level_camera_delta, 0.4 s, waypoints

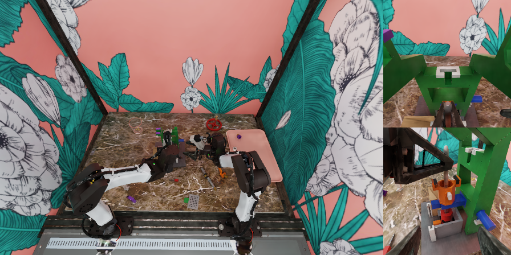R -14 774 481, -97 16 20, 21 1 98, 69. L -108 724 494, -6 26 96, 100 0 6, 8. Camera 910, 1 78 63, 100 -2 0

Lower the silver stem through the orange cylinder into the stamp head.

R500501499500500500501 L500501500500499499515
